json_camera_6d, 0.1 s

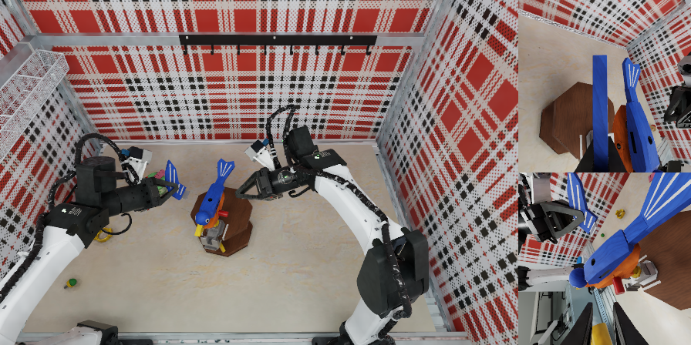R -43 53 730, -91 32 25, 31 16 94, 20. L -216 39 746, 66 -18 73, 70 -20 -68, 7. Camera 876, 1 -64 -77
{"right": {"position": [-0.043, 0.053, 0.730], "rotation": [-0.263, -0.933, 0.244, 0.309, 0.158, 0.938], "gripper": 0.020}, "left": {"position": [-0.216, 0.039, 0.746], "rotation": [-0.266, -0.964, 0.010, 0.701, -0.200, -0.684], "gripper": 0.007}}

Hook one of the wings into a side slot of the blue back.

{"right": {"position": [-0.046, 0.050, 0.731], "rotation": [-0.196, -0.904, 0.379, 0.302, 0.312, 0.901], "gripper": 0.020}, "left": {"position": [-0.196, 0.051, 0.748], "rotation": [-0.309, -0.941, 0.137, 0.689, -0.320, -0.650], "gripper": 0.000}}
